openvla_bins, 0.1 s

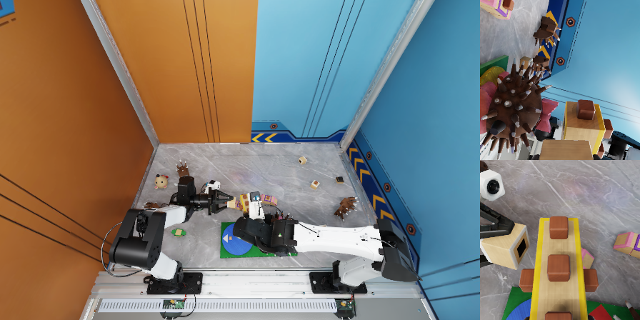R 34 201 739, -23 -19 95, 97 -9 22, 31. L -40 168 804, 99 2 13, 9 -81 -58, 32. Camera 884, -1 -65 -76

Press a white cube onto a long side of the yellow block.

128 132 133 128 135 134 0 131 131 132 137 131 129 0
